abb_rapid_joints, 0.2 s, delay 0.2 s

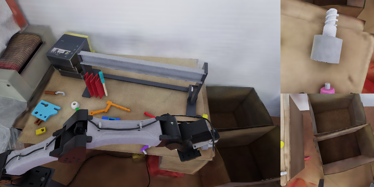R joints -13 75 99 -84 -6 -13, 273 -441 312, 50 1 -86, 2 -100 1, 92. L joints -72 152 138 -46 -2 -4, 193 -194 15, 18 -45 -88, -93 -37 0, 47. Camera -49 -39 673, 57 10 -81, 17 -99 0
T_ROB_R: MoveAbsJ [-13.0,75.1,99.1,-83.7,-6.0,-12.5], vmax, fine, tool0;
T_ROB_R: g_MoveTo 92.0;
T_ROB_L: MoveAbsJ [-72.3,152.2,137.6,-46.1,-1.9,-4.0], vmax, fine, tool0;
T_ROB_L: g_MoveTo 47.2;

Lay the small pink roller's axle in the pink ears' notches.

T_ROB_L: MoveAbsJ [-72.3,152.3,137.0,-44.7,-1.7,-3.7], vmax, fine, tool0;
T_ROB_L: g_MoveTo 45.7;
